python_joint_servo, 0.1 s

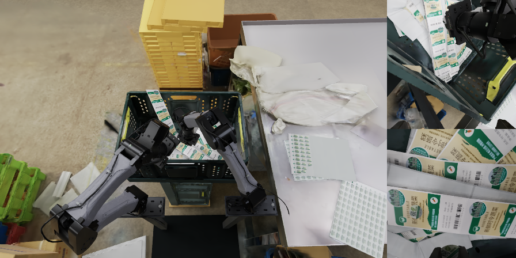R joints 36 144 92 -37 0 61, 348 28 -77, 0 2 -100, -44 -90 -1, 16. L joints -35 52 49 -55 5 -83, 188 90 214, 38 -35 -86, 63 -58 52, 80. Camera -158 1 1008, 48 0 -88, -1 -100 -1
right.servo_j([0.626, 2.516, 1.614, -0.651, -0.005, 1.071])
right.gripper.move(0.016)
left.servo_j([-0.608, 0.912, 0.852, -0.959, 0.079, -1.451])
left.gripper.move(0.080)

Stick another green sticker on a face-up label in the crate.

right.servo_j([0.641, 2.609, 1.621, -0.571, 0.007, 1.102])
right.gripper.move(0.014)
left.servo_j([-0.607, 0.904, 0.855, -0.962, 0.078, -1.453])
